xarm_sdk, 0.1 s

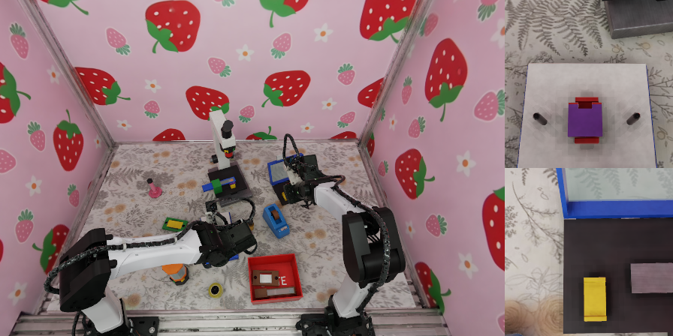R 410 -212 91, 53 20 -82, 36 -93 0, 23. L 249 43 108, 69 14 -71, 21 -98 0, 42. Camera -141 -67 884, 64 -1 -77, -2 -100 -1
right.set_servo_cartesian([410.2, -211.7, 91.4, 179.9, -34.5, 20.9])
right.set_gripper_position(206)
left.set_servo_cartesian([248.6, 42.6, 108.3, -180.0, -44.8, 11.8])
left.set_gripper_position(376)

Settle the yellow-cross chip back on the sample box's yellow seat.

right.set_servo_cartesian([426.0, -203.1, 67.8, 179.8, -34.5, 21.0])
right.set_gripper_position(156)
left.set_servo_cartesian([248.6, 42.5, 108.2, -180.0, -44.8, 11.8])
left.set_gripper_position(380)
